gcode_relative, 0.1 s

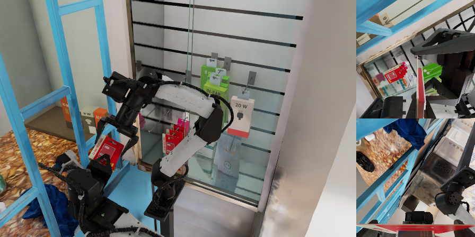R 127 -45 308, 30 53 -79, -84 -24 -49, 83. L 111 4 303, 27 -96 5, -48 -9 87, 7. Camera -343 515 847, 33 -78 -53, -92 -39 0

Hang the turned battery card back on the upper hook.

T1 G91 G1 X0.0 Y0.0 Z0.0 A0.0 B0.0 C0.0 S70.2
T2 G91 G1 X0.0 Y0.0 Z0.0 A0.0 B0.0 C0.0 S0.0
